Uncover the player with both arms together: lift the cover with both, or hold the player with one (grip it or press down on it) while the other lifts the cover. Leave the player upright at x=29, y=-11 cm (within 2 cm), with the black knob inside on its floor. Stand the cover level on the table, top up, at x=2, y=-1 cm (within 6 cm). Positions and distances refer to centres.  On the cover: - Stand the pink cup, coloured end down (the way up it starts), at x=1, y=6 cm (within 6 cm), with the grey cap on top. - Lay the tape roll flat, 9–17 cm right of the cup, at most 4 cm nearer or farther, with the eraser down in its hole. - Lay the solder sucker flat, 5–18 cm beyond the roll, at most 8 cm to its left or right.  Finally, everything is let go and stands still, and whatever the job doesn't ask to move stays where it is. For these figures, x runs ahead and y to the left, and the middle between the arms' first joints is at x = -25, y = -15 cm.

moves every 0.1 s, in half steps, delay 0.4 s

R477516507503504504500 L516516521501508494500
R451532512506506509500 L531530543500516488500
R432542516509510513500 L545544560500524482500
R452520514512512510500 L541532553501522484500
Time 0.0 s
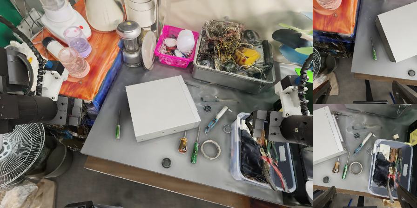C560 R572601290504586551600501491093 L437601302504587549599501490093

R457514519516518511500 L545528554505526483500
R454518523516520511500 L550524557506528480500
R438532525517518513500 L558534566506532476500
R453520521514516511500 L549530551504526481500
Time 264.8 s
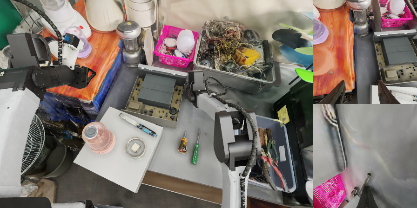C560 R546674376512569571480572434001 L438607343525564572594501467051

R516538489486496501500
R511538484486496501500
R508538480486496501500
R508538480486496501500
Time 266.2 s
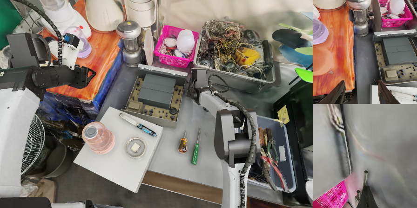C560 R548674379510569572480572433001 L438607343525564572594501467051

R504484458487502498511
R503464444485500499506
R503446432485500497500
R506422427488492492500
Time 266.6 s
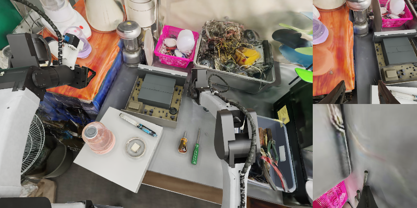C560 R548674379510569572481572433003 L438607343525564572594501467051

R508398429496486489500
R514374426501476484500
R518358425504470481500
R521360422504466479500
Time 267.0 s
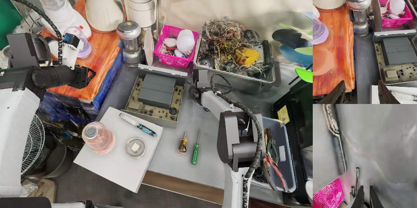C560 R549673371511575565482566427011 L438607343525564572594501467051

R521370418502464477500
R517382413499462476500
R517388409497460476500
R516390407497460476500
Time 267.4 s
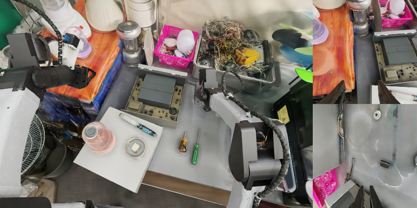C560 R552662358510579561494561421011 L438607343525564572594501467051

R518390405497460474500
R517392401495460474500
R517396399495460474500
R517398399495460474500
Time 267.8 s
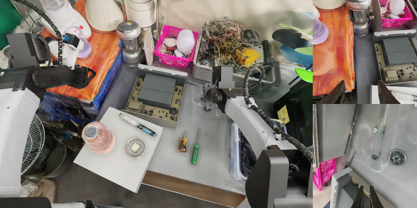C560 R556647345507580559514558420011 L438607343525564572594501467051

R517396399495460474500
R509416431500470482500
R500436461506480489500
R495458485507488495500
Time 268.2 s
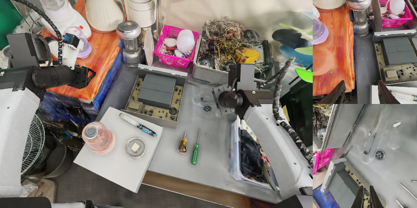C560 R560634330506583556535550421011 L438607343525564572594501467051

R495464497510492498500
R496460503512496498500
R497458507516498499500
R500458508516498499500
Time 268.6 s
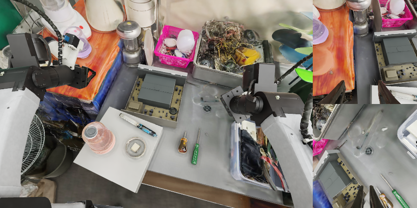C560 R562627320505586551549542424011 L438607343525564572594501467051

R500458508516500499500
R498458509516500499500
R498458509516500499500
R500458510516500499500
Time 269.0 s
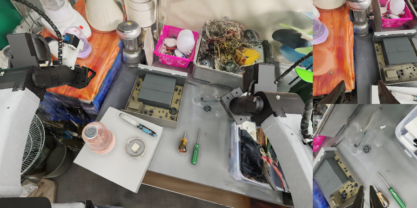C560 R562627319505587550551540424011 L438607343525564572594501467051

R500458510516500499500
R498458511516500499500
R498458511518500498500
R498458511518500498500
R498456511518500498500
R498458511518500498500
R498458511518500498500
R500458510516500499500
R498458511518500498500
R498458511518500498500
R498456511518500498500
R498456511518500498500
R500458510518500498500
R500458510518500498500
R498458511518500498540
R498458511516500499540
R498458511516500499540
R498458511518500498529
R498456511518500498521
